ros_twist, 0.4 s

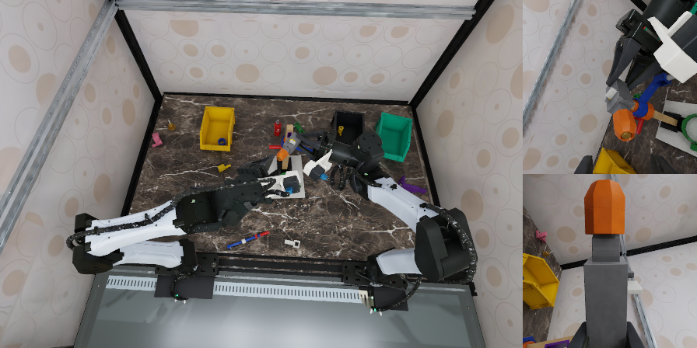R 310 -32 311, 29 95 6, 17 -12 98, 24. L 194 40 358, 82 -49 -30, -50 -37 -78, 43. Camera -156 48 978, 46 3 -89, 5 -100 0

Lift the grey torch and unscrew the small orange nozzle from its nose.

right_twist: {linear: {x: 0.001, y: 0.000, z: -0.001}, angular: {x: 0.00, y: 0.00, z: 0.00}}
right_gripper: {position: 0.000}
left_twist: {linear: {x: 0.006, y: 0.003, z: -0.004}, angular: {x: 0.51, y: -0.41, z: -0.17}}
left_gripper: {position: 0.043}
